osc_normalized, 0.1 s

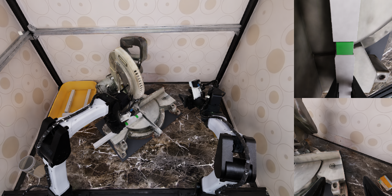R 455 -273 218, 83 49 -27, 50 -86 -1, 61. L 300 95 110, 1 2 -100, -77 -63 -2, 20. Camera -129 -65 882, 64 0 -77, -1 -100 -1

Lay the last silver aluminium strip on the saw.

[0.000, 0.000, 0.000, 0.000, 0.000, 0.000, -0.29, 0.000, 0.000, 0.000, 0.000, 0.000, 0.000, 1.00]
